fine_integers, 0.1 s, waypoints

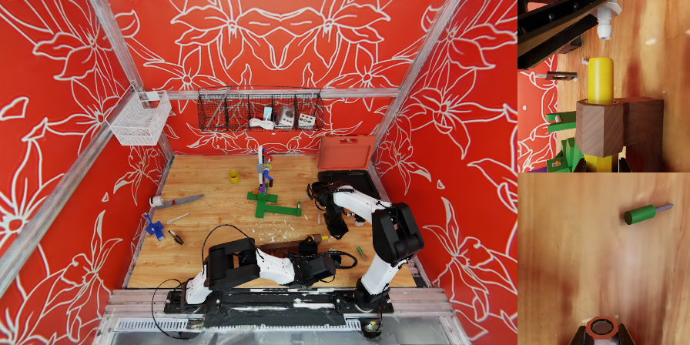R 227 -254 58, -22 -29 -93, -97 -6 25, 21. L 201 -136 57, 85 -29 -44, -47 -5 -88, 23. Camera -138 59 881, 65 1 -76, 0 -100 -1
22717,-25366,5825,20456,-18631,422,2148,20113,-13610,5740,-15171,17162,-12447,2342

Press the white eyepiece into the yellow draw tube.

22756,-24212,5630,20753,-18391,588,0,20162,-13606,5839,-15175,17152,-12356,1368
